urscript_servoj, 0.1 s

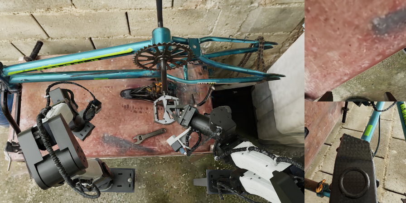R joints 33 72 8 48 -27 -107, 224 5 314, 47 85 -25, -3 30 95, 30. L joints 29 92 35 -33 -1 64, 184 333 166, -1 0 -100, -58 -81 0, 49. Camera -4 51 1090, 31 2 -95, 2 -100 -1
servoj([0.5723, 1.2612, 0.1468, 0.8306, -0.4790, -1.8713]) # right
rq_move(173) # right
servoj([0.5067, 1.6094, 0.6043, -0.5724, -0.0094, 1.1226]) # left
rq_move(121) # left

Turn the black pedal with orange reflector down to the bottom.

servoj([0.5642, 1.2619, 0.1472, 0.8335, -0.5220, -1.8757]) # right
rq_move(77) # right
rq_move(119) # left
